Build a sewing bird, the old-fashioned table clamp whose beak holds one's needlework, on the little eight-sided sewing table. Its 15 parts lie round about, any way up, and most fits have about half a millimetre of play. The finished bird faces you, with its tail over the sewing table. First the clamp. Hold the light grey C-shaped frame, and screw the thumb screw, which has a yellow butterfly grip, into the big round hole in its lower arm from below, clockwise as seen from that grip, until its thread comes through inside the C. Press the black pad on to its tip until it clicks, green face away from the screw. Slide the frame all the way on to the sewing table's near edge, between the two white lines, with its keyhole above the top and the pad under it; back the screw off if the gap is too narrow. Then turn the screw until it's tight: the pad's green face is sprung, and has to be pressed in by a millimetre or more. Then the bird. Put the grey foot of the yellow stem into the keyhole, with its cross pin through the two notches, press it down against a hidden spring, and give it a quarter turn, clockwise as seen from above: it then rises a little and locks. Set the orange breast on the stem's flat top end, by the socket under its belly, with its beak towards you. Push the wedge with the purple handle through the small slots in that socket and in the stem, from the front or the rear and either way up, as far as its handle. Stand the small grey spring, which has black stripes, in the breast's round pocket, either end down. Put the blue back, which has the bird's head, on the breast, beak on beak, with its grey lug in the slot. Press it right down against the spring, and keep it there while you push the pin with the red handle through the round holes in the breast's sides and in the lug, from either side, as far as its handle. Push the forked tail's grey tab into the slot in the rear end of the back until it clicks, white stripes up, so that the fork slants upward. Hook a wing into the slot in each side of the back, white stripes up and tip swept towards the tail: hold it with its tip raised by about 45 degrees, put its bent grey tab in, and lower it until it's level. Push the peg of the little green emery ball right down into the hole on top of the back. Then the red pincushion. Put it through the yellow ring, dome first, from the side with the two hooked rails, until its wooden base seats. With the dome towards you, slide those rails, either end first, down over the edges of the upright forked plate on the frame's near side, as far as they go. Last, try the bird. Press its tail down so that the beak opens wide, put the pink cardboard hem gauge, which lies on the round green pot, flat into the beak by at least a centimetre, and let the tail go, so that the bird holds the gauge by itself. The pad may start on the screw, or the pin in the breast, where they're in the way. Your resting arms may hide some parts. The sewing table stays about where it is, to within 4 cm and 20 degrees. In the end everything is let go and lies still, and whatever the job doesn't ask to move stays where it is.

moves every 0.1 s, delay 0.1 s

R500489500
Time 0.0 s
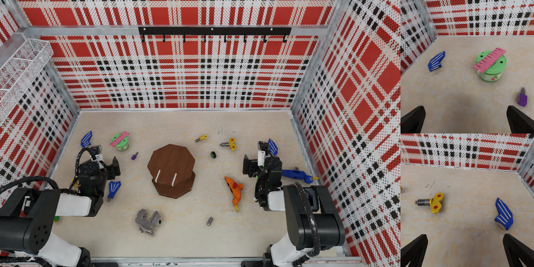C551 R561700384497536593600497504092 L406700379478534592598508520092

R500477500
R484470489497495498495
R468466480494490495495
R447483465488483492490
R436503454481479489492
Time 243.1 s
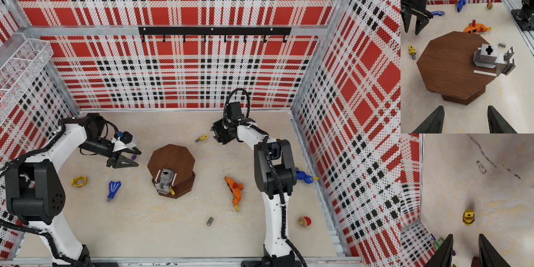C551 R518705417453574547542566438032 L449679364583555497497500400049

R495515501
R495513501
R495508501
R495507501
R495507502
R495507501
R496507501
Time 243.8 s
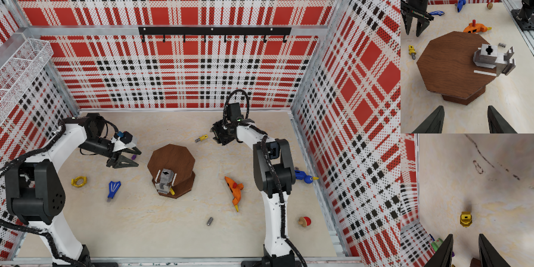C551 R517708417452575546542565437032 L449679364583555497497500400049

R496505501
R496505501
R496505501
R497505501
R498503500
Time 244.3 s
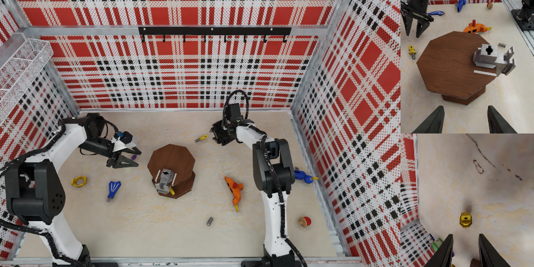C551 R517709418451574546542566437032 L449679364583555497497500400049

hold
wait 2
R494507504
R490513507501500499500
R487516509
R491513507
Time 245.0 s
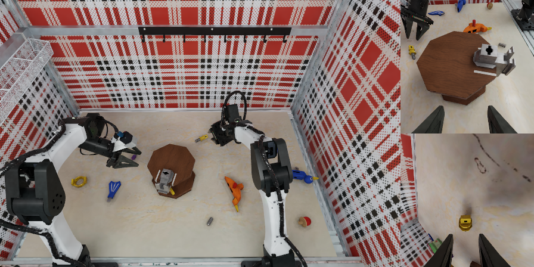C551 R514712418450574545543566439032 L449679364583555498497500400049

R495508508
R498504510501503500500
R499504511501504500500
R498506509501503499500
R498508507500503499500
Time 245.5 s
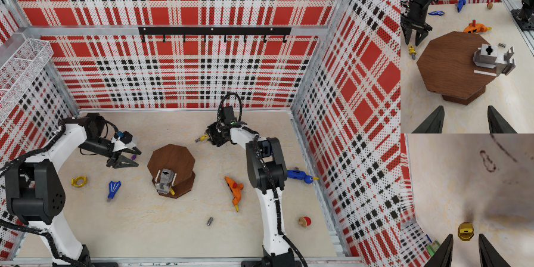C551 R511715421450574545544567439032 L449679364583555497497500400049

R499506505500503499500
R499505506500503499500
R500505506500503499500
R500504506500503500500
R501503504500503500500
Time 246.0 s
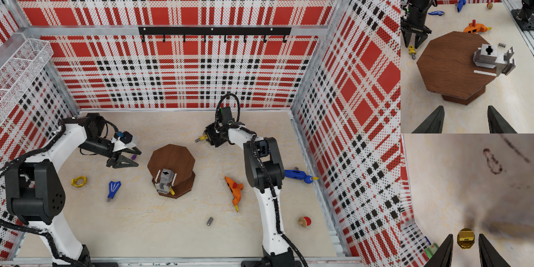C551 R509717422450574545544567440032 L449679364583555498497500400049

R502502503499503500500
R502501503500503499500
R502502502499503499500
R502502502499503499500
R502502502499503499500
R503502502499503499500
R503503501499503499500
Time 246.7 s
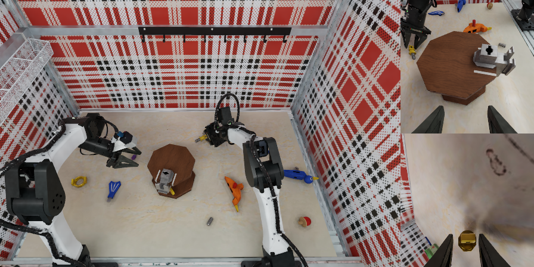C551 R509717422450574546544567440032 L449679364583555498497500400049

R503503501499503499500
R503503501499503499500
R503503501
R503503501
R503502501
R502502500
R501502500
hold
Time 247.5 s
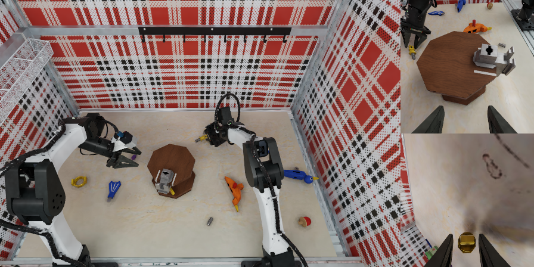C551 R510717423452574547543566439032 L449679364583555498497500400049

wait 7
R499500500
R498501499500499501500
R497501499
R498500500
hold
hold
hold
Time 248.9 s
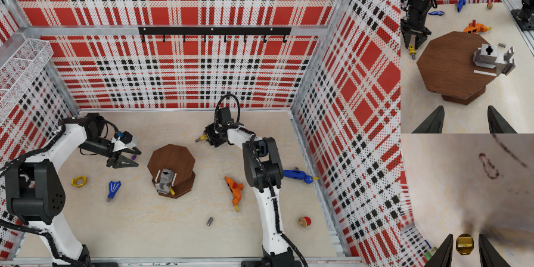C551 R510718423452575546543566438032 L449679364583555498497500400049

hold
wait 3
R499499500501499500469
R499499500501499500469
R499500500501499500486
R499500500501499500486
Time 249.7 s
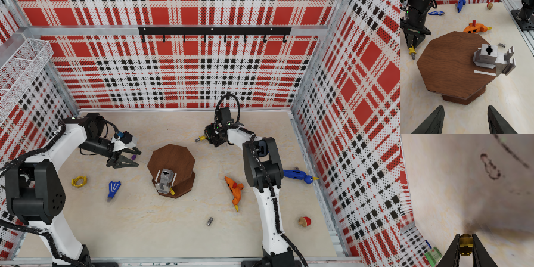C551 R510718423452574547543566438015 L449679364583555498497500400049

R499500499500499500486
hold
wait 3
R499489499
R500479499
R496460491505495498490
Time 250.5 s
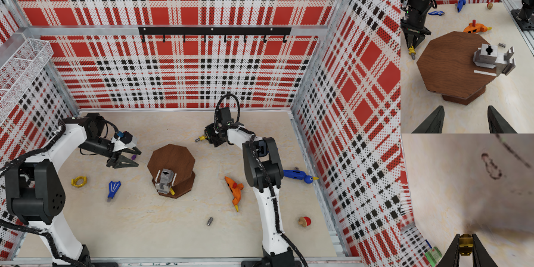C551 R509717423452574546543566438015 L449679364583555498497500400049

R492444483510490497490
R484428467518481494490
R478415457526473493490
R474413451531468491490
R473417452534466491490
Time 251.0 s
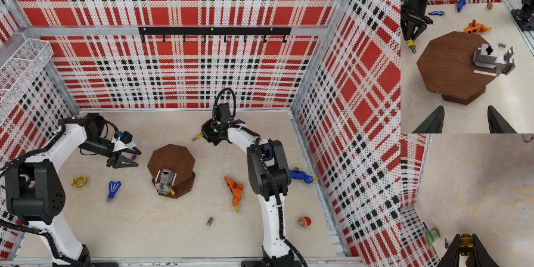C551 R503697411446570547559571461015 L449679364583555498497500400049

R474423453535466490490
R475428451535465490490
R475435450536465490490
R475441447536464490490
R475452445536464489490
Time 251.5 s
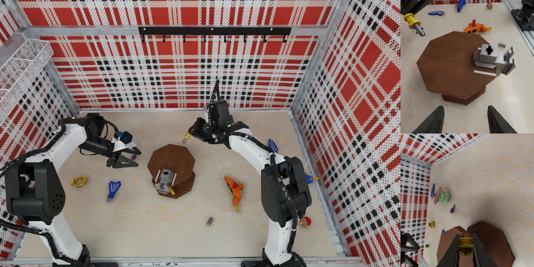C551 R491673392432558545571568519015 L449679364583555498497500400049

R475458445536464489490
R476466445536464490490
R477471444536464490490
R477475444536464490490
R477477443536464490490
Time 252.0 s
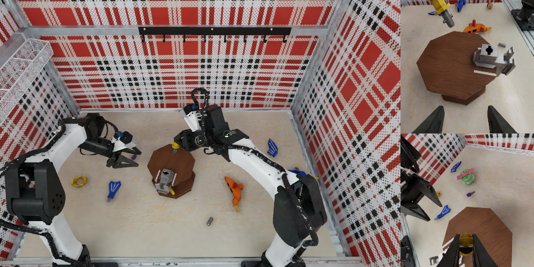C551 R479662371421551533556540572015 L449679364583555498497500400049

R478481443536465491490
R480487443535465490490
R489500459526475493490
R498512475517484496490
R505516488509493498490
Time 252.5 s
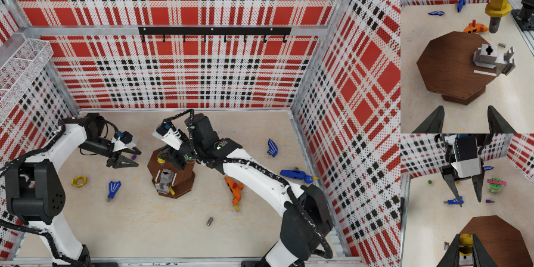C551 R469661353416551519525506597015 L449679364583555498497500400049

R505511494506497500490
R503497498506498503490
R503491500505499504490
R504490499504500503490
R504491498503500503490
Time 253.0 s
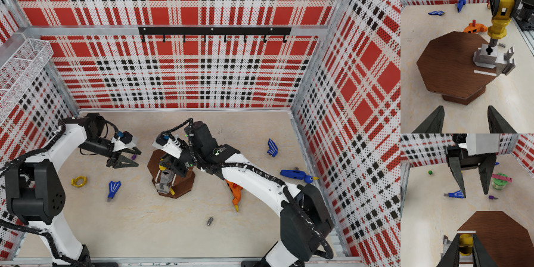C551 R470666353416552518523503597015 L449679364583555498497500400049

R504492497503500502490
R505492498503500502490
R505492498503500502490
R505492498503500502490
R505492498502500502490
R505492498502500502490
R505492498502500502490
R505492497502500502490
R505492497502500502490
R504492497502500502490
R503492497502500502490
R504493497502500502490
R504493497502500502490
R504493498502500502490
R503492498502500502490
R503491498502500502490
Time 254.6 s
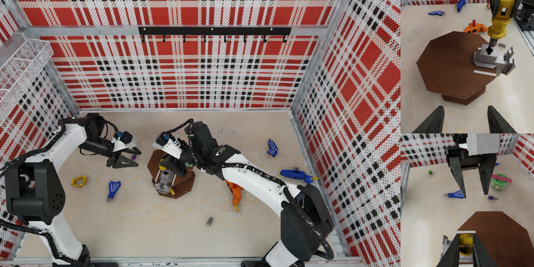C551 R470666353416552518522502597016 L449679364583555498497500400049

R503491497502500502490
R503491498502500502490
R504491498502500502490
R504491498502500502490
R503491498502500502490
R504494498502500503490
R504497498503500503490
R504500498503500504490
R504500499502500504490
R504498500503501504490
R504496501503501505490
R504495501503501504490
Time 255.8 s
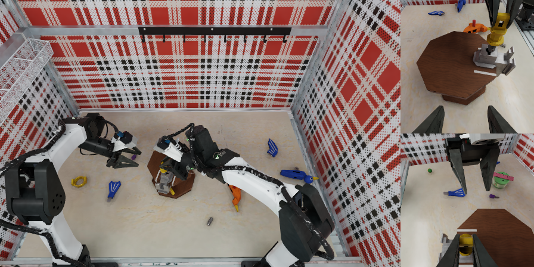C551 R470670352416551518522502598016 L449679364583555498497500400049

R504494501502501503490
R505494500
R505494500
R505494500
R505494500
R505494500
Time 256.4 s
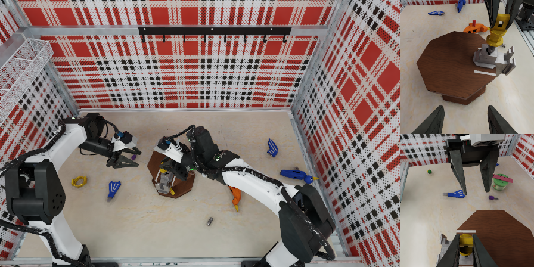C551 R470670352415550519522501598016 L449679364583555498497500400049

R504494500
R502495500
R500497500
hold
hold
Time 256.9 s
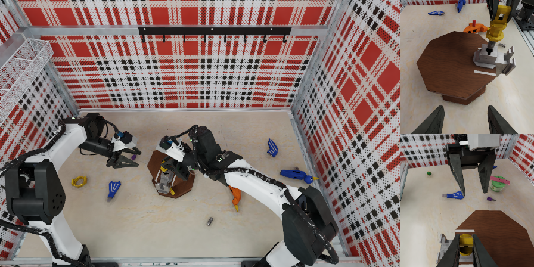C551 R471668352415548520523499597016 L449679364583555498497500400049

hold
R500502500
R500503500
R500504500499500501490
R500505500
R500504501
R500503501
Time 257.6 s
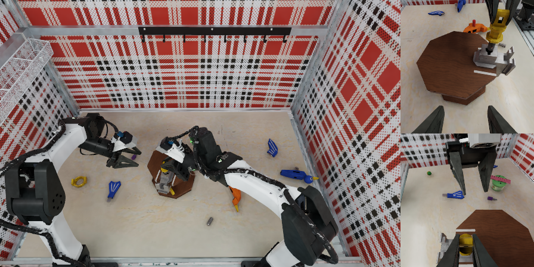C551 R472669352414548520523500597016 L449679364583555498497500400049

R500503501
R500504501
R500507501
R500508501
R499511501
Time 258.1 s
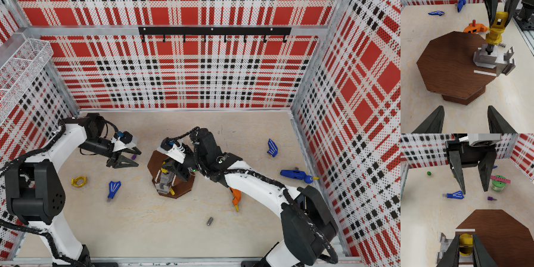C551 R472670352414547520523500597016 L449679364583555498497500400049

R499511501
R499513501
R499515501
R499513501
R499511501
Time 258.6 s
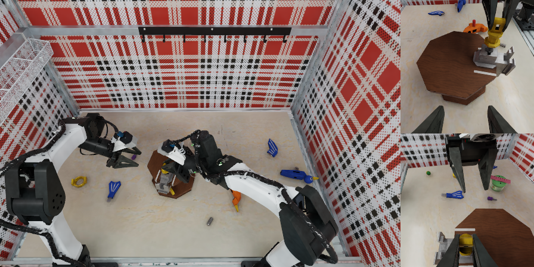C551 R472672352413546521523499597016 L449679364583555498497500400049

R499510501
R499510501
R499510501
R499510501
R499510501
R499509501
R499505500
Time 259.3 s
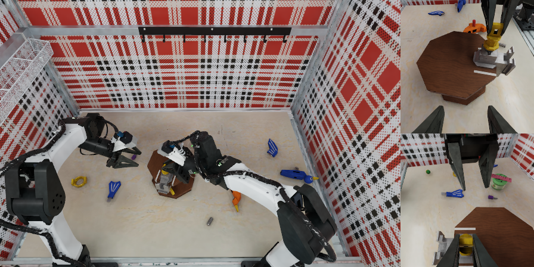C551 R472674352414547520523500597016 L449679364583555498497500400049

hold
hold
hold
R500500500500500501516
R500500500500500501516
R500499500500500501514
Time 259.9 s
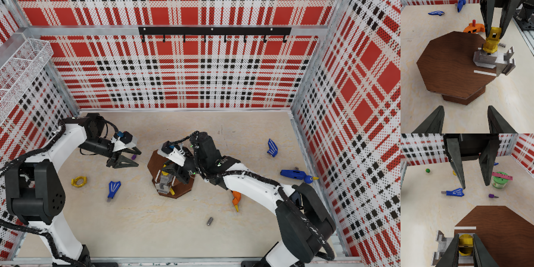C551 R472675352414547520523501597030 L449679364583555498497500400049

hold
hold
hold
R508496498
R514493496
R519490495
